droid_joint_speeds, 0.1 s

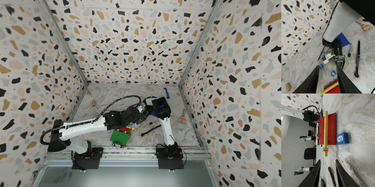R joints 22 137 87 -91 -61 -68, 221 -56 48, -67 67 -31, 37 -5 -93, 36. L joints -71 85 76 -31 -33 -2, 224 -54 257, 72 -42 -55, -65 -69 -33, 42. Camera -133 -52 872, 64 -3 -76, 0 -100 4

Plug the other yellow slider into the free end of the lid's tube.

[0.00, 0.01, 0.01, -0.03, 0.00, -0.01, 0.61, 0.36, 0.05, 0.06, 0.20, 0.11, -0.07, 0.55]
